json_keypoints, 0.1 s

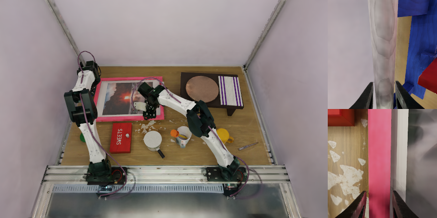R 314 118 43, -6 35 -93, 100 4 -5, 21. L 432 504 97, -3 68 -73, 1 -73 -68, 16. Camera -173 16 950, 51 0 -86, 0 -100 0
{"right": {"points": [321.2, 76.1, 154.9, 293.7, 117.4, 43.7, 334.2, 118.8, 41.7]}, "left": {"points": [435.5, 423.0, 184.8, 432.0, 491.2, 84.6, 431.7, 517.5, 108.9]}}

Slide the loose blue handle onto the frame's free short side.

{"right": {"points": [322.5, 76.6, 155.2, 300.1, 119.5, 44.4, 329.7, 120.8, 42.9]}, "left": {"points": [433.6, 422.8, 186.3, 430.3, 497.2, 91.6, 430.3, 511.8, 105.2]}}
